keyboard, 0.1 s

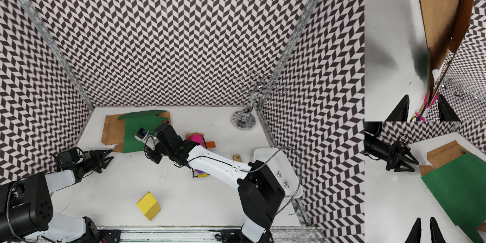R -161 617 354, -76 57 32, 39 0 92, 14. L -371 736 389, 50 48 72, 4 -84 53, 37. Camera 797, -1 77 64, 100 1 0

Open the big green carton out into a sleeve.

R> x1 L> x1
